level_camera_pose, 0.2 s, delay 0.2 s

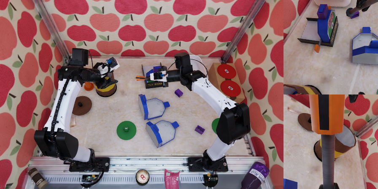R 45 691 505, -92 36 12, -10 -53 84, 9. L -129 657 492, 65 63 43, 41 18 -89, 58. Camera 963, 1 86 51, 100 -1 0
R511673376408536512490447584009 L468664373565563543541518411058

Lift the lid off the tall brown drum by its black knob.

R509673375406534507486445582000 L481653361590536525499559419058
